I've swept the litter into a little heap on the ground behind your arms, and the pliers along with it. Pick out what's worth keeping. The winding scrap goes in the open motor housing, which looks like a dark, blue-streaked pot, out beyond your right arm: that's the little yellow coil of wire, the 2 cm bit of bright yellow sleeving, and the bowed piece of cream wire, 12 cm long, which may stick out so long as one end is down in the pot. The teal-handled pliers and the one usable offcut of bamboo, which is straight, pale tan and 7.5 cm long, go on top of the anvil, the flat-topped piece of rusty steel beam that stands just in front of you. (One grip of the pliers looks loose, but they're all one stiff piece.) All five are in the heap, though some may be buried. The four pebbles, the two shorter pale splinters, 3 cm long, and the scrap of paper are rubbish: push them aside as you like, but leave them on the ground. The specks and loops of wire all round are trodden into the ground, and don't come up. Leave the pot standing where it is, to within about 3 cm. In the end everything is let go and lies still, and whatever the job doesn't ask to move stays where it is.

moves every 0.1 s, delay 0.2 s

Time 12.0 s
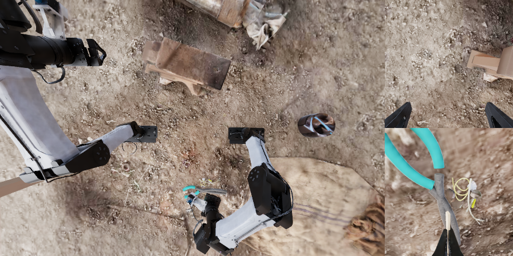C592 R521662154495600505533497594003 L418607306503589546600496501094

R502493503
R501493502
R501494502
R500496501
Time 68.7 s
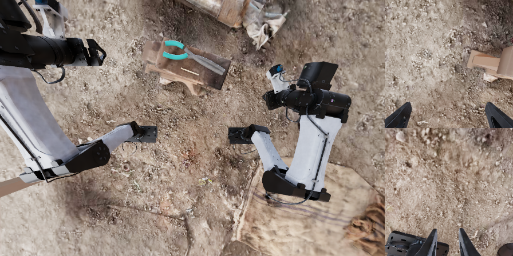C592 R582636281496593536592489537029 L418607306503589546600496501094

R467501493496484500500
R470501493497486500500
R470501490497485500500
R469501487497484500500
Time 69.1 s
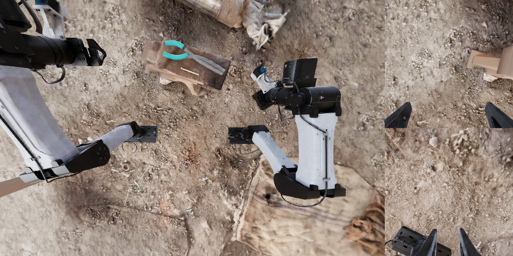C592 R570635281488594532583492556029 L418607306503589546600496501094

R473501488497486499500
R472501484497485499500
R471501481497484499500
R476501482497486499500
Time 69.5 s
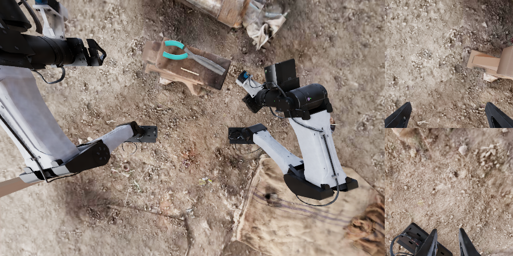C592 R558635277481594527570494571029 L418607306503589546600496501094

R477501480497486498500
R476501476497484498500
R479501478498486498500
R481501475498485498500
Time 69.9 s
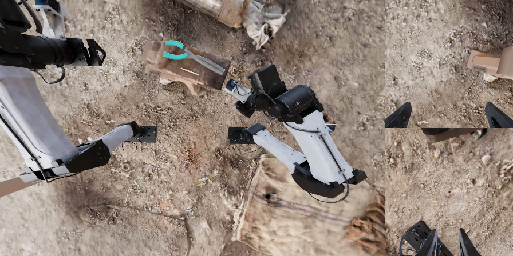C592 R547635270476595519555497584029 L418607306503589546600496501094

R481501472498484497500
R484501476498486497500
R487502473498485497500
R489503469498485497500
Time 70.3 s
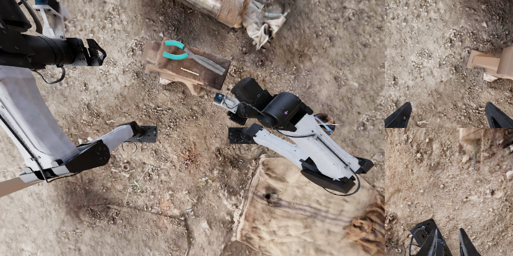C592 R539635261473596512536499593029 L418607306503589546600496501094

R491502471499486497500
R493505469499485496500
R495507467499484496500
R497508471500486496500
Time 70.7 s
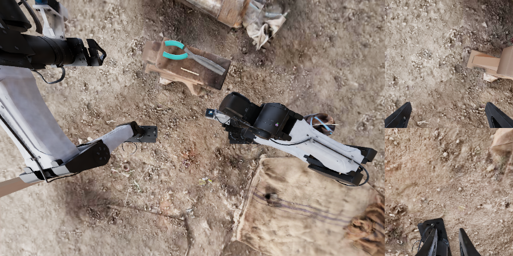C592 R535636252473596506522500598029 L418607306503589546600496501094

R500511470500485496500
R501514467500484495500
R501514471500486495500
R500515470501485496500
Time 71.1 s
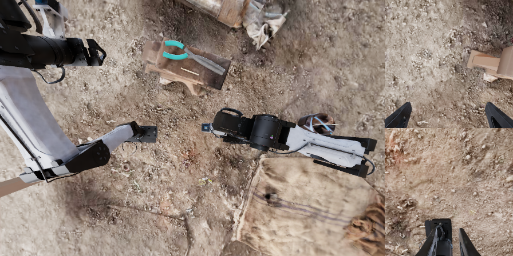C592 R532637239474597498500502600029 L418607306503589546600496501094

R500516468501484496500
R501515472501486496500
R500515472501485497500
R499516469502484497500
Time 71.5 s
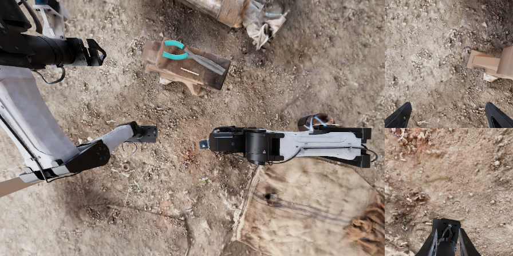C592 R531639229477597493483503598029 L418607306503589546600496501094

R500515473502485497500
R500516471503484498500
R500517470503484498500
R501516473503485498500
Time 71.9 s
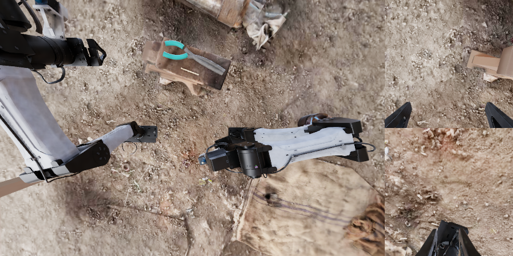C592 R531643217482598489464504593029 L418607306503589546600496501094

R499517472503485498500
R498516469503483499500
R499514473503484500500
R498513470503483501500
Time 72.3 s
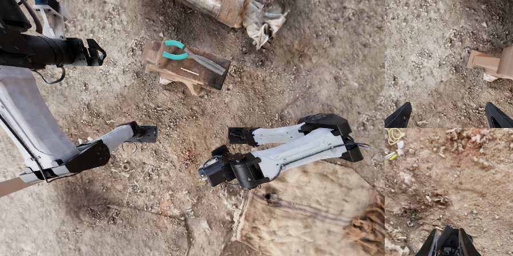C592 R531646207486598487449504586029 L418607306503589546600496501094

R496512468502482502500
R496510471502483501500
R494510469502482502500
R494510466502480502500
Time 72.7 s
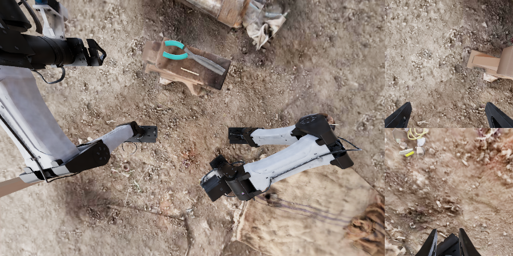C592 R532651196491599487435504576029 L418607306503589546600496501094

R496509468502481502500
R496511467502482502500
R496511467502483502500
R496511465502484502500
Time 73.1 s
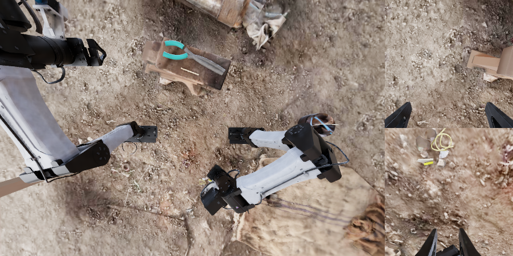C592 R531655184494599487422504562029 L418607306503589546600496501094

R496509474502487502500
R497510481502491502500
R498511486502494502500
R499513487502495502500
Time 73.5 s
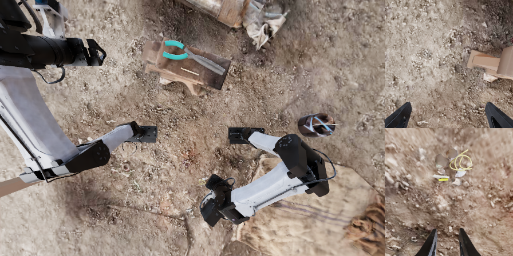C592 R531657174496599487415504553029 L418607306503589546600496501094

R498512488502496502500
R498510490501497502500
R497508491501497502500
R498507493501498502500
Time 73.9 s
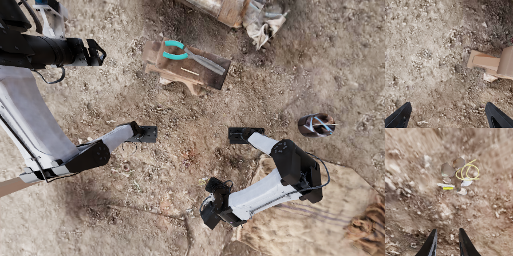C592 R530661170497599487413504549029 L418607306503589546600496501094

R499508493502498502500
R500508493502498502500
R500507494502498502500
R499505497
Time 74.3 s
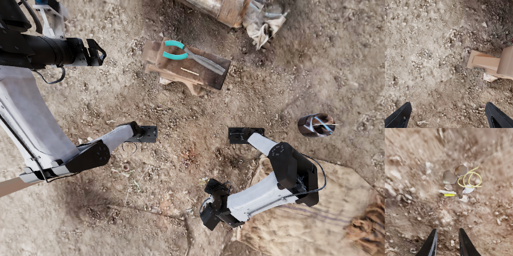C592 R530663167496599486413504548029 L418607306503589546600496501094

R499504499
R499503500
R500503501
R500503501503499501500
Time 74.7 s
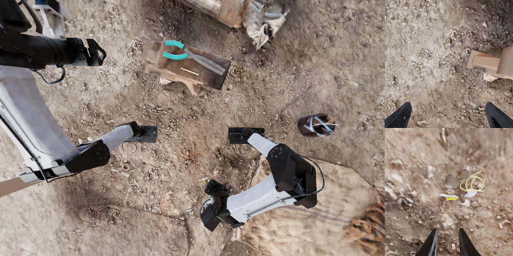C592 R530663166496599486412504548029 L418607306503589546600496501094

R500503502503499501500
R500503502
R500502502
R501501502
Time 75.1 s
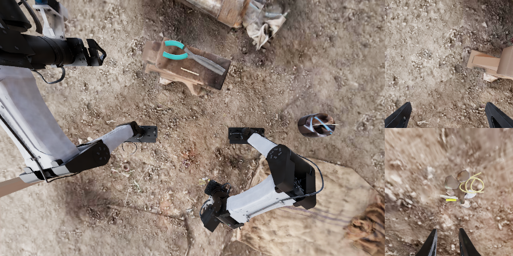C592 R530664166495599487412502548029 L418607306503589546600496501094

R501501502
hold
hold
hold
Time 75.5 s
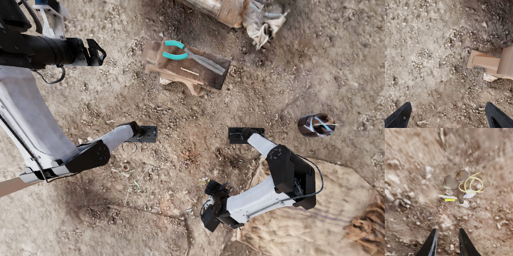C592 R530664166495599488412501547029 L418607306503589546600496501094

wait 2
R501506501
R501511501
R501514500
R501515500
R500514499
R499513498
R499512498
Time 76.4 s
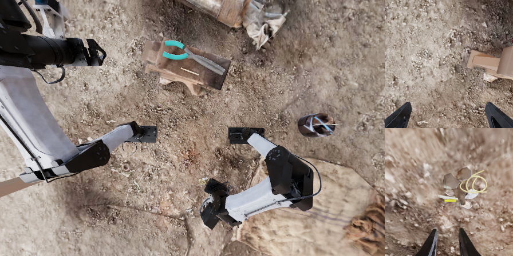C592 R530668167496599489412502547029 L418607306503589546600496501094

R499512498
R500509499
R500507499
R500505499
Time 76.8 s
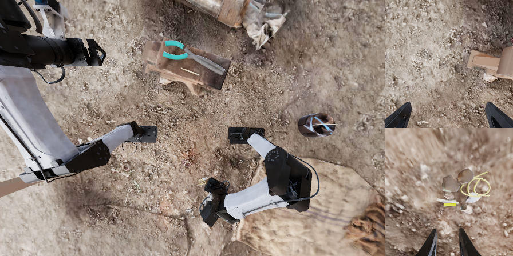C592 R530670167496599489412502547029 L418607306503589546600496501094

R500504499
R500504500
R501504500
R501503500
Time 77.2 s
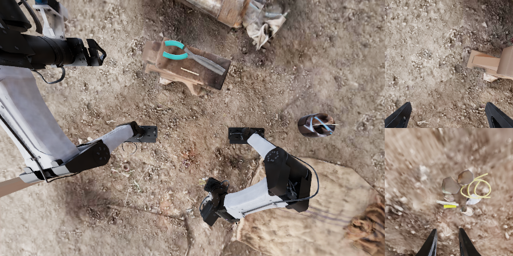C592 R530671166495599488412501547029 L418607306503589546600496501094

hold
hold
hold
hold
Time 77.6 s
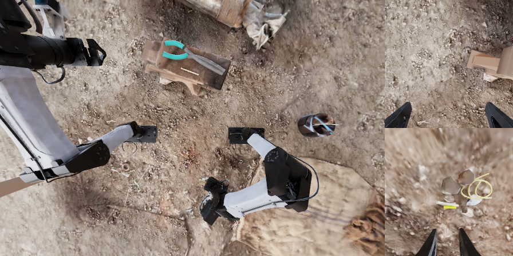C592 R530671166495599488412501547029 L418607306503589546600496501094

hold
R502506499502500499500
R503513498504500499500
R501517499505500498500
R498515500505500499500
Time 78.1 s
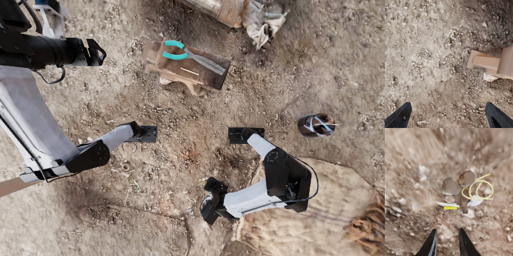C592 R531673166496599490412502547029 L418607306503589546600496501094

R495510500503501500500
R494505498502501500500
R494502497
R494500496
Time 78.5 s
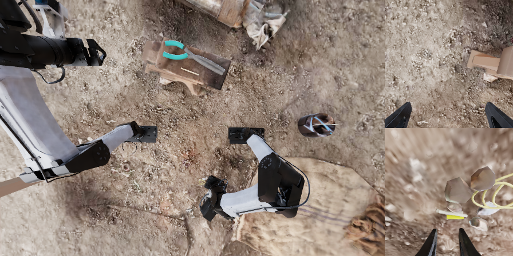C592 R532679167500600495411502546029 L418607306503589546600496501094

R494498497
R494498497
R492498494
R490498491
R490498492
R490499492
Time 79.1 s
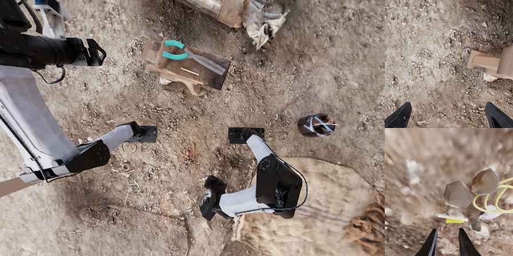C592 R531680166500600496411502546029 L418607306503589546600496501094

R490499492
R490499492
R491499494
R493499496
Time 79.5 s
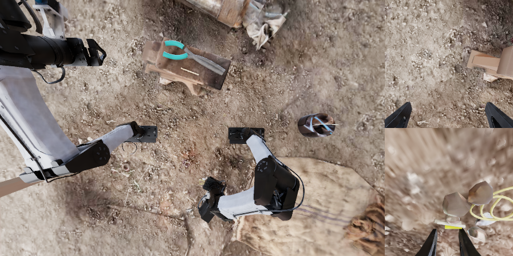C592 R530680164500600496411502546029 L418607306503589546600496501094

R493500496
R493501496
R493502496
R494503497
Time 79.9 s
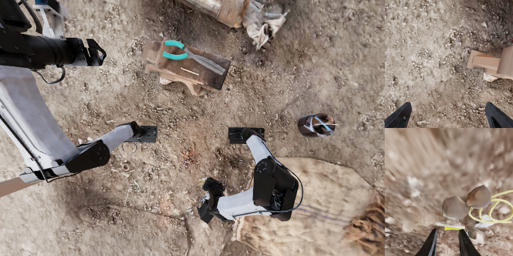C592 R530680164500600496411502546029 L418607306503589546600496501094

R494503497
R495503498
R494503497
R494503497
R495503498
R495503497
R495503498
R496503498
R496503498
R496503498
R496503498
R496503498
R496503498
R496503498
R496503498
R496503498
R496503498500500501510
R496503498500500501510
R497503498500500501505
R499503499
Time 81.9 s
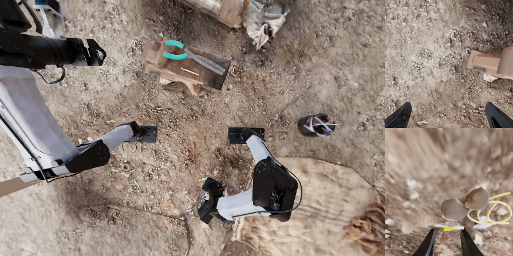C592 R529680164500600496411501546036 L418607306503589546600496501094

R499503499
R499503499
R498501498
R496498498
R496498498
R497498498
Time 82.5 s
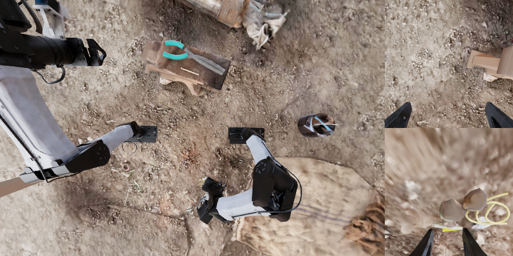C592 R529680164500600497412501547039 L418607306503589546600496501094

R498498498
R498498498
R498498498
R497498498
R498499499
R498499499
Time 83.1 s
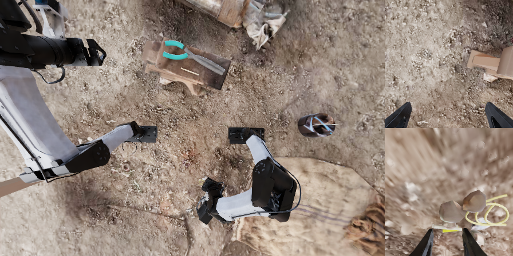C592 R528680163499600496412501547039 L418607306503589546600496501094

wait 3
R499500500
R499502500
R499502500500501500461
R500502501500501500462
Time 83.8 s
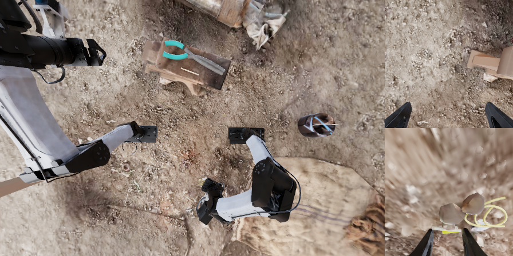C592 R528680163499600496411501547039 L418607306503589546600496501094

R500502502501500500484
R501502503501500500484
R501502503501500500484
R501497503
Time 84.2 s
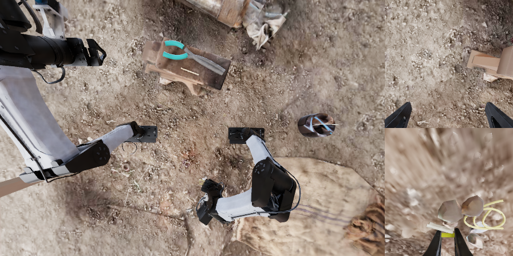C592 R528680162499600495412501547018 L418607306503589546600496501094

R501492503
R501478505
R502464508
R505455516
R508449524
R509459522
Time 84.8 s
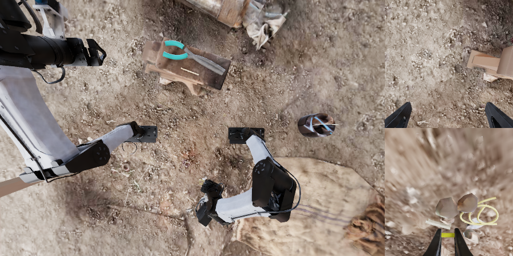C592 R527675163498600495412500547018 L418607306503589546600496501094

R510474516
R510486511502498497490
R509490507502498497490
R508490506
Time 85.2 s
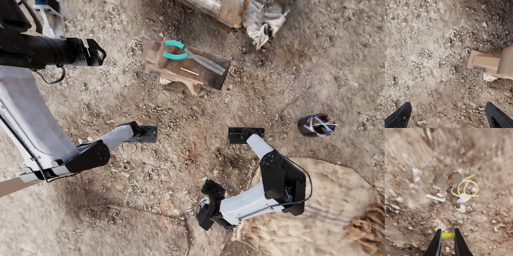C592 R527668167497600494412500548018 L418607306503589546600496501094

R507490505
R506490503
R504491501
R502493499
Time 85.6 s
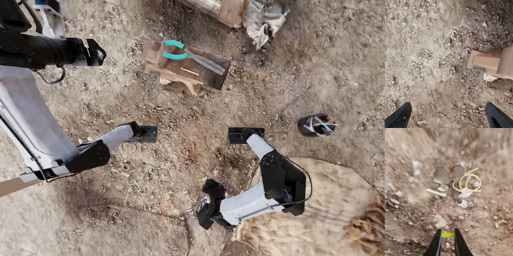C592 R528667168499600497412500547018 L418607306503589546600496501094

R501496499
hold
hold
hold
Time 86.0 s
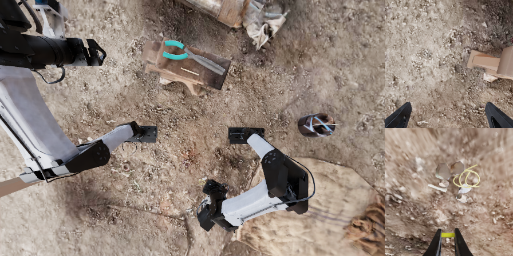C592 R528665169499600497412500547018 L418607306503589546600496501094

hold
R501495513499504500490
R502489527499507500490
R504485539500509500490
R506486544501512499490
R509489545502512498490
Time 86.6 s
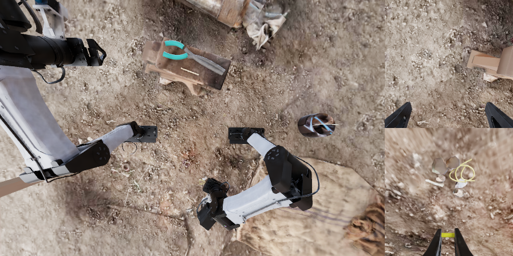C592 R528661174496600494414500552018 L418607306503589546600496501094

R511491545503513497490
R511491546503513497490
R510490546503514497490
R511491546503514497490
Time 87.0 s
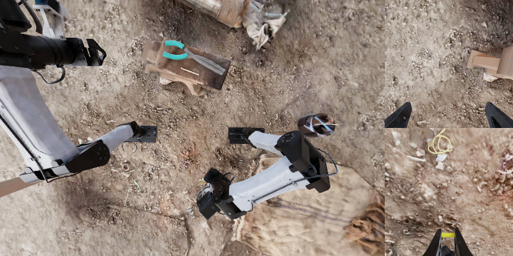C592 R528655187495600494421500562018 L418607306503589546600496501094

R511491546503514496490
R512491545503513496490
R512491545503512496490
R514492544502511496490
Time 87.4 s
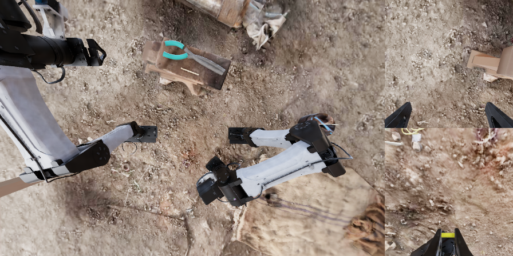C592 R528649202493600494433499574018 L418607306503589546600496501094

R514492545502511497490
R514492544502511497490
R514492543501510498490
R513492542501510499490
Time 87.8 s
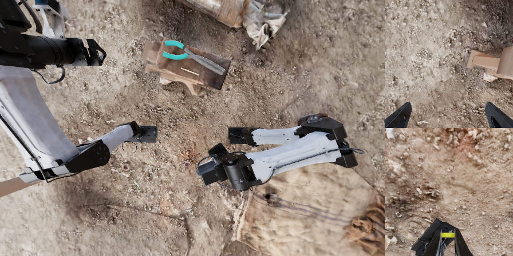C592 R530643216490599495446499584018 L418607306503589546600496501094

R512492541501509501490
R512491540501509502490
R511491540502509502490
R509490539502508502490
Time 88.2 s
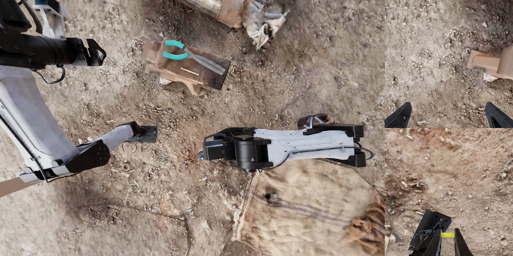C592 R532639229486599497458497591018 L418607306503589546600496501094

R508489539503508502490
R508488540503508501490
R509489540503508501490
R513493539503508499490
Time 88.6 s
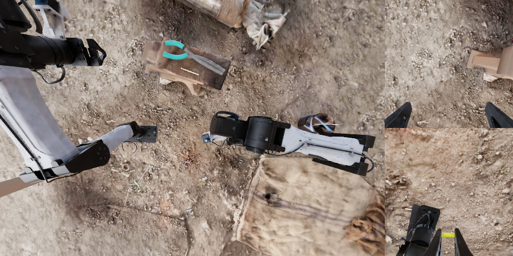C592 R535634245482598502474493596018 L418607306503589546600496501094

R517497538502508498490
R519500536502507497490
R523501535502507497490
R526502533501507496490
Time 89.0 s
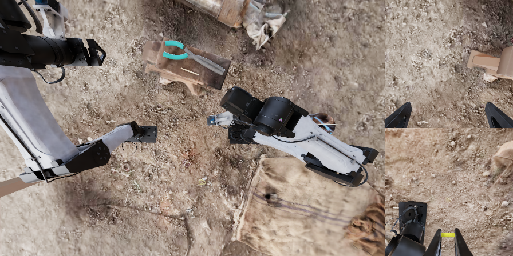C592 R540632257481598507487490599018 L418607306503589546600496501094

R528503532501508496490
R532503528501508496490
R534503525501508496490
R536503524501508496490
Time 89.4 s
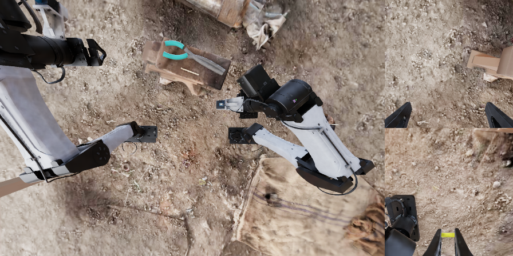C592 R551631269485598512502489599018 L418607306503589546600496501094

R538503519500508496490
R541503516500508496490
R541503514500508496490
R542504508500507496490
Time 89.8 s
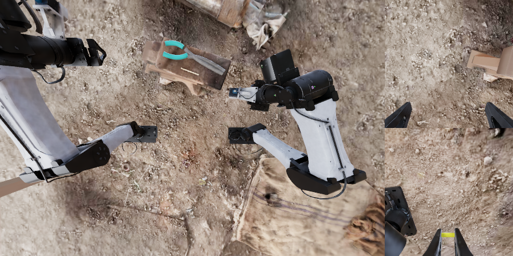C592 R564631276489598515517487598018 L418607306503589546600496501094

R543505504499507496490
R543506501499508496490
R543508496498508496490
R542510492497508497490
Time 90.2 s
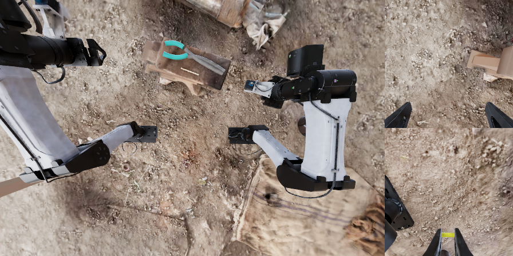C592 R576631278493598517529486595018 L418607306503589546600496501094

R542512490496507497490
R542513490495507498490
R541514490495507499490
R541515490494508500490
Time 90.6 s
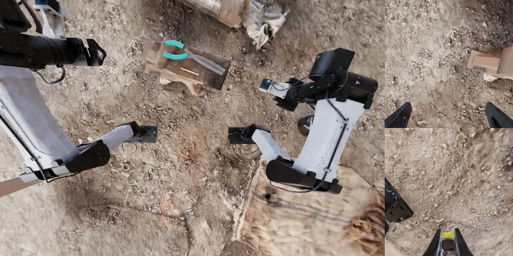C592 R592632275499599517543486589018 L418607306503589546600496501094

R541516489493508501490
R542516488492508502490
R542515488493508503490
R543512488494508503490
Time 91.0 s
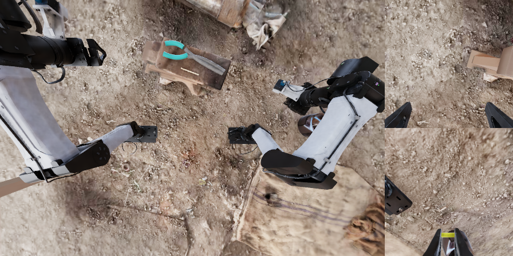C592 R604635272500599512554490583018 L418607306503589546600496501094

R544510489496508502490
R543510488496508502490
R543511488497509502490
R544512487498510501490
